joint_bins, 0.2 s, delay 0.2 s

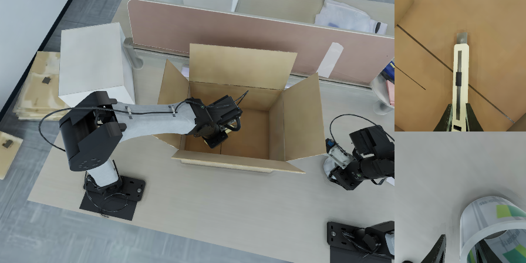R joints 26 75 40 -52 -2 -22, 179 -307 39, 4 6 -100, 75 -66 -1, 39. L joints -53 102 65 -35 -2 -9, 233 101 40, 21 -21 -95, -69 -72 1, 18. Camera -36 107 749, 35 8 -93, 21 -98 0

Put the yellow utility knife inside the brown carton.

128 128 128 128 128 128 111 128 128 128 129 128 128 0
